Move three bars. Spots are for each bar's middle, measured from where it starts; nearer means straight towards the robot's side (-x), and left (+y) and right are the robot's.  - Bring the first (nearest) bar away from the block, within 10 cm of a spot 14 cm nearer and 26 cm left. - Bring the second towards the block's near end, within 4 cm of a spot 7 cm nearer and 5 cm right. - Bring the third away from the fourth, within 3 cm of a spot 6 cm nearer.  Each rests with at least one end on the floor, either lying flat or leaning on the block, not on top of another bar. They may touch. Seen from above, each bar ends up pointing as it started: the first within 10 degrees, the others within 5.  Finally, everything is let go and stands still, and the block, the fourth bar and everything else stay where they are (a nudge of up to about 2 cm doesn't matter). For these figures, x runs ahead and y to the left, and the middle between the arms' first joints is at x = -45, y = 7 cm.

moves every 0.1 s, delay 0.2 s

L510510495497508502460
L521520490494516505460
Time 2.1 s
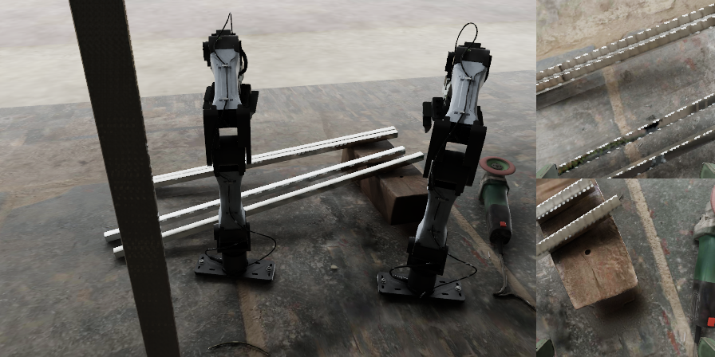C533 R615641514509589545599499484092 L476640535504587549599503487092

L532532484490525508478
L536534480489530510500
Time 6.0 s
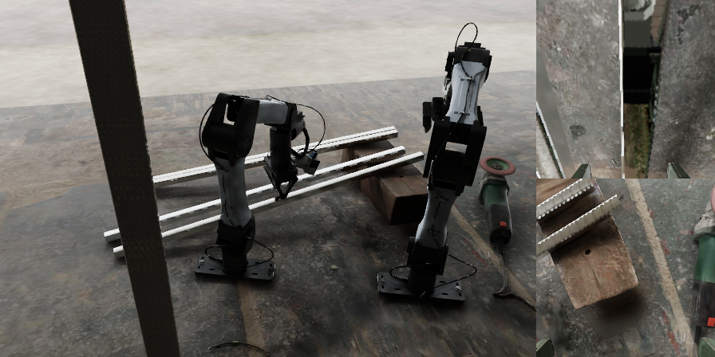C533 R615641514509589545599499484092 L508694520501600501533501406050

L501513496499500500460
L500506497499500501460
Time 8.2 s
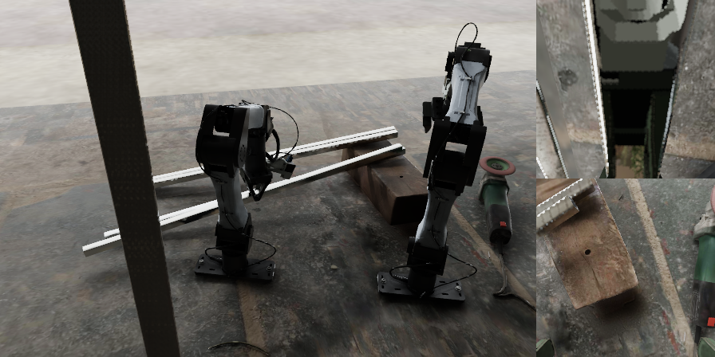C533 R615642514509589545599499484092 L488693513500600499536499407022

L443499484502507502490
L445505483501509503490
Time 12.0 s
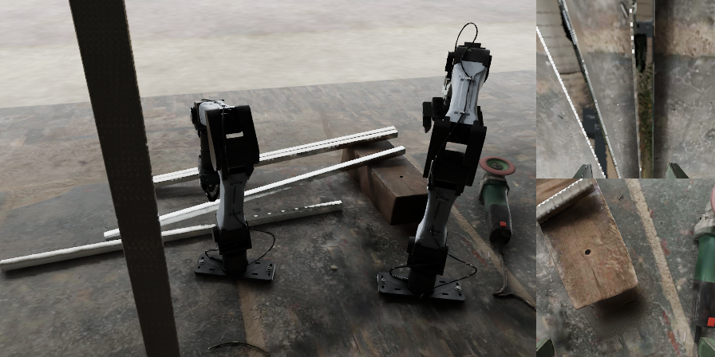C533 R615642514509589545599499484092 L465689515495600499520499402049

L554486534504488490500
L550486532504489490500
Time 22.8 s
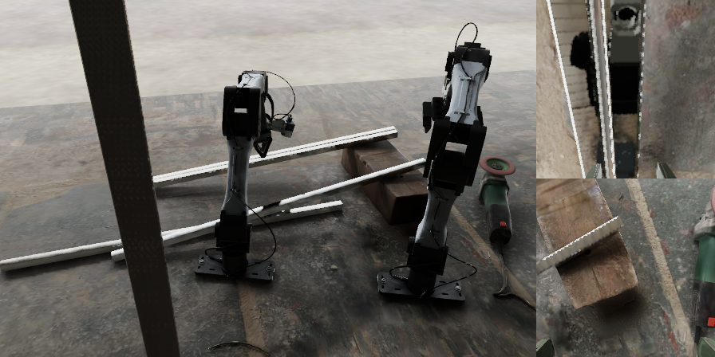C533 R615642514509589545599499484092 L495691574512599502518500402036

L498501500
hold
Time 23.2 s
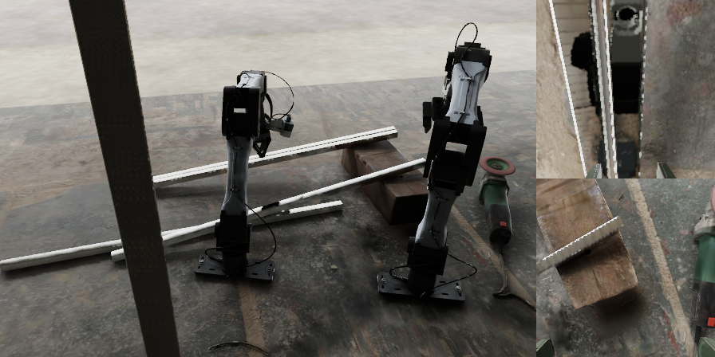C533 R615642514509589545599499484092 L494691574512599502517500402036

L500505501
L501508501
L501514500
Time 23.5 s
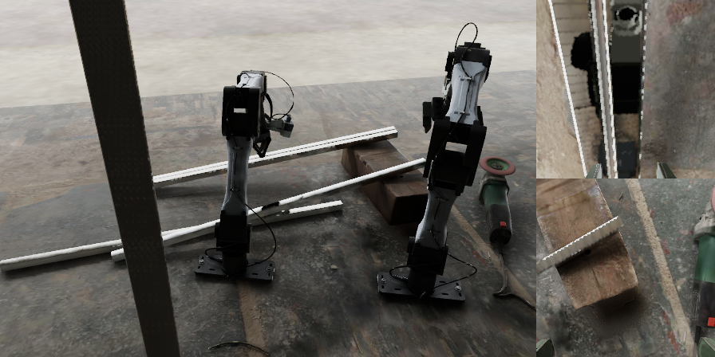C533 R615642514509589545599499484092 L494692574512599502517500401036

L502517499
L502519498
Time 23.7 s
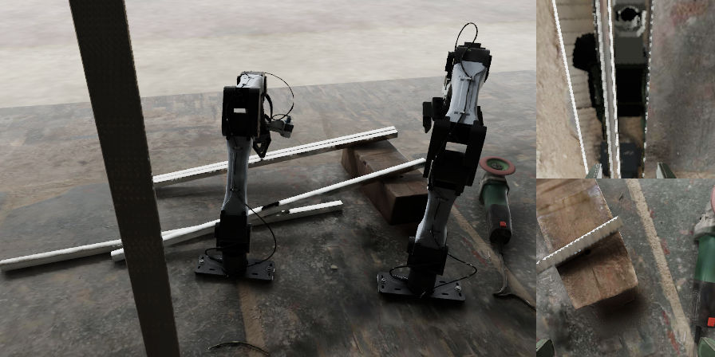C533 R615642514509589545599499484092 L494693575512599503517501401036

L503519498
L504518495
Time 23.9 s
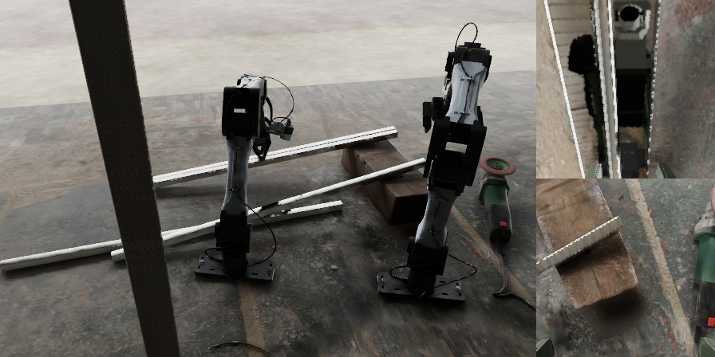C533 R615642514509589545599499484092 L494695575512599503517501401036

L504520492497499500500
L504520487496499500500
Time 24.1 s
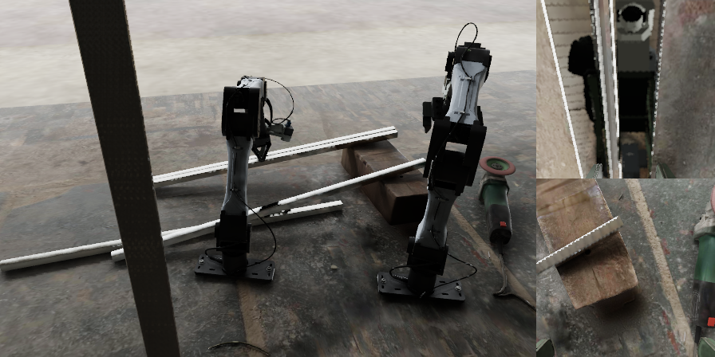C533 R615642514509589545599499484092 L494696576512599505517503402036

L503520483495499500500
L503520479493499500500
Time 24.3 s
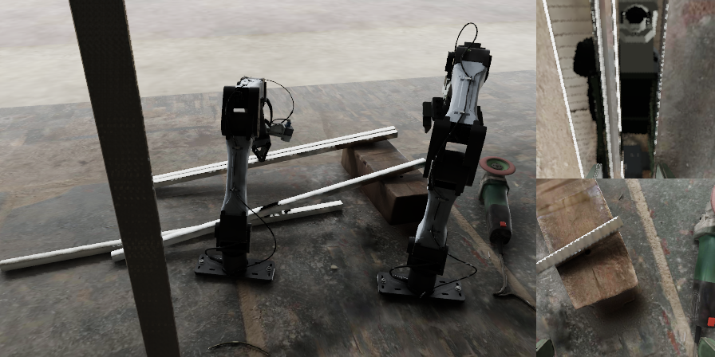C533 R615642514509589545599499484092 L494696576512599508517506402036

L502520475492499501500
L502519471491499501500
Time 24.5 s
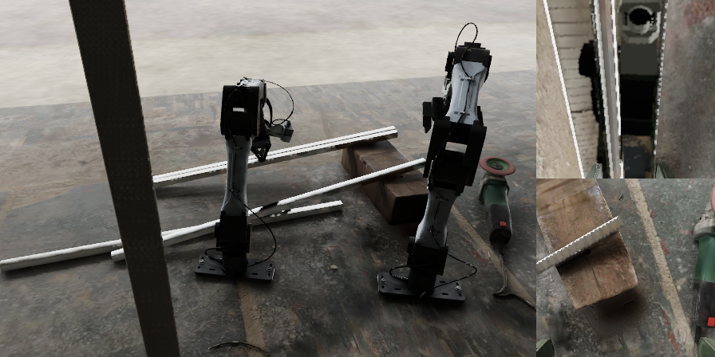C533 R615642514509589545599499484092 L494696576513599511517508402036

L501519466490499501500
L501519463489499501500
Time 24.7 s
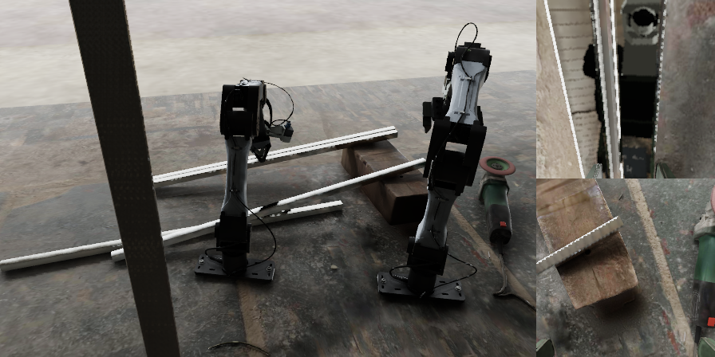C533 R615642514509589545599499484092 L494696575513598512517510402036

L500519462490499501500
L500516460490499501500
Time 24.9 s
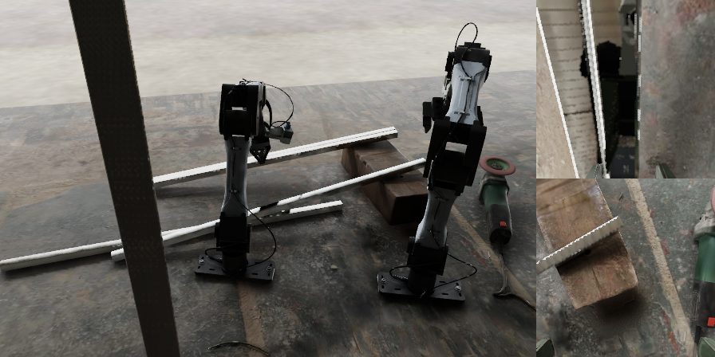C533 R615642514509589545599499484092 L494696573513598512517510402036

L500503466494499500500
L500485479
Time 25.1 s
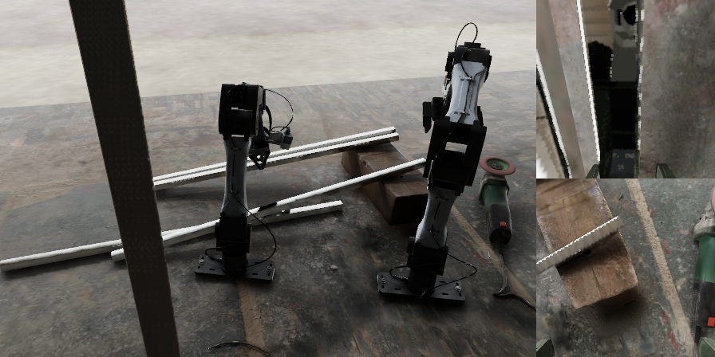C533 R615642514509589545599499484092 L493701566512599505517503402036

L501477486503499499500
L501479492504499499519
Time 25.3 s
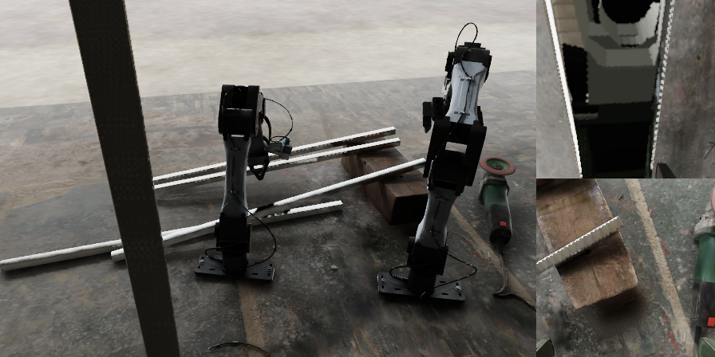C533 R615642514509589545599499484092 L492705561511599499517497402036

L501484495503499500519
L501487496502499500509
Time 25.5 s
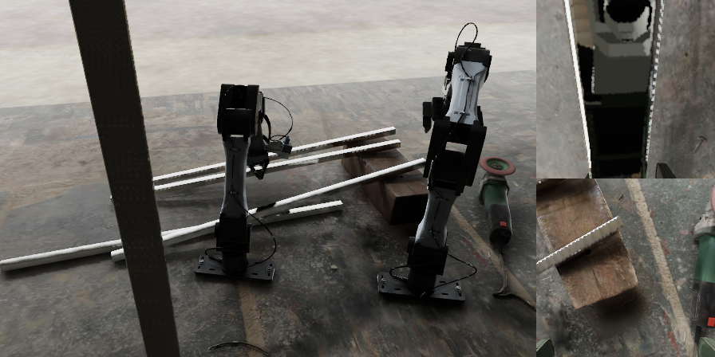C533 R615642514509589545599499484092 L492702559512599501517499401045

L501488497
L501488497
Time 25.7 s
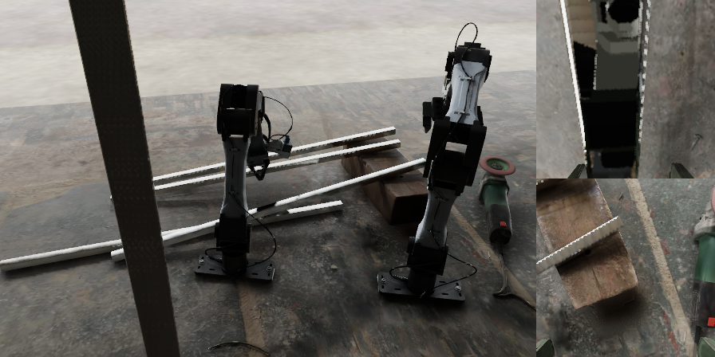C533 R615642514509589545599499484092 L492702559512599501517499401054

L501488497
L501478500502499500505
L500467502502499500505
L500454508504499500535
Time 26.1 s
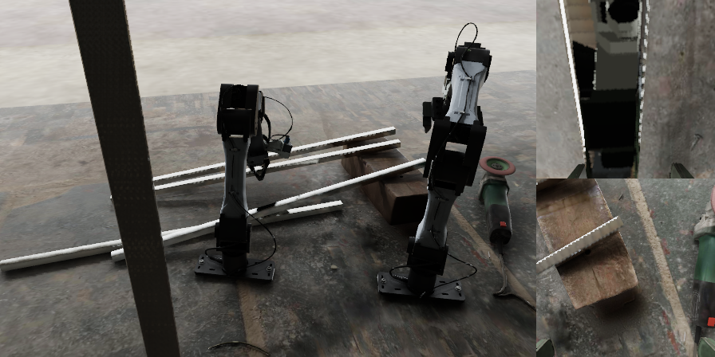C533 R615642514509589545599499484092 L492702558512599500517498402055

L501445515507499499533
L501444511509499500516
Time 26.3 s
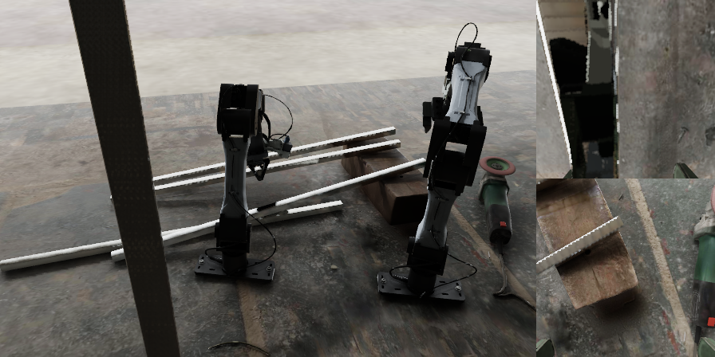C533 R615642514509589545599499484092 L492699557511599497517495402067

L501445506511499500500
L502448498512499501500
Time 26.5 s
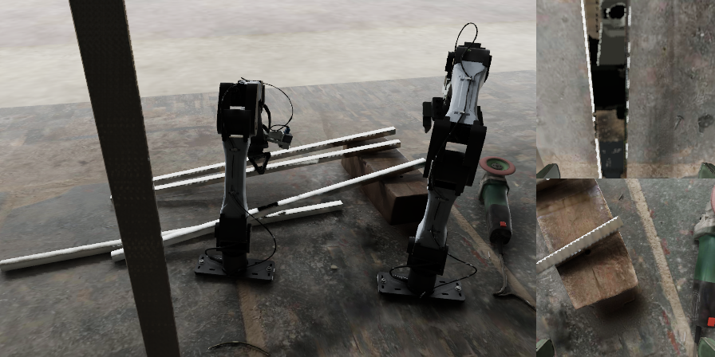C533 R615642514509589545599499484092 L492691559512599499517497402091

L502446494514499502500
L503450493514499502500
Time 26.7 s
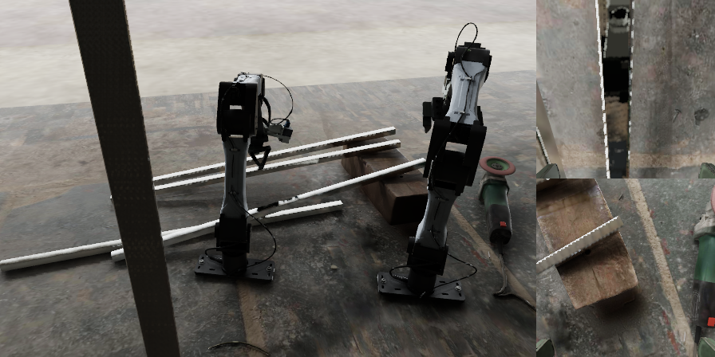C533 R615642514509589545599499484092 L492686558512599501517499401091

L503456492513499502500
L504466492509499502500
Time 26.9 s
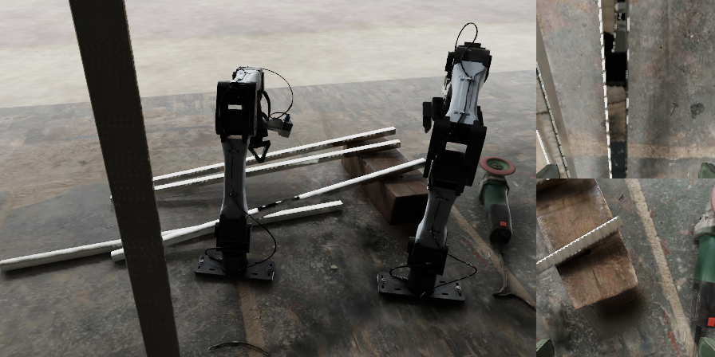C533 R615642514509589545599499484092 L492681558512599506517503402091

L505473491507499502500
L505480492505499502500
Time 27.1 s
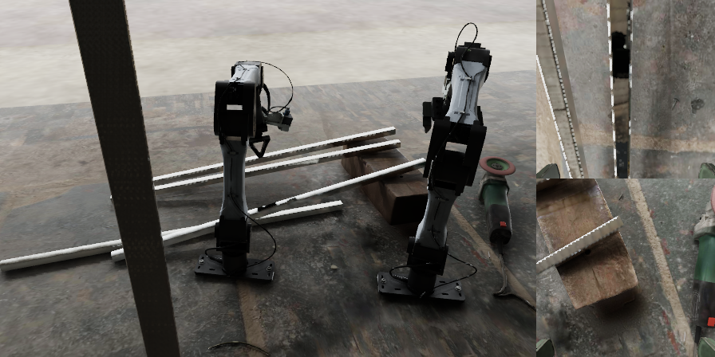C533 R615642514509589545599499484092 L492676557511599511518509402091

L504483494504499502500
L503486493503499502500
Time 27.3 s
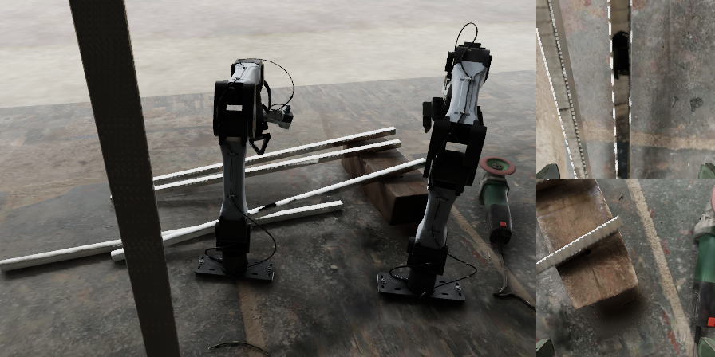C533 R615642514509589545599499484092 L492674557511598513517511402091

L503487494503499502500
L503487494503499501500
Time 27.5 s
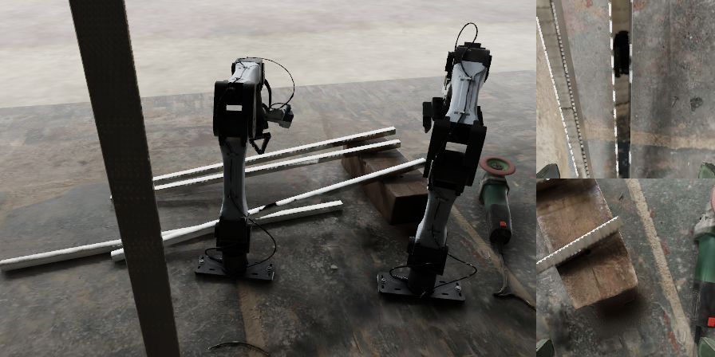C533 R615642514509589545599499484092 L492673557511598514517512402091

L503487494
L503487493
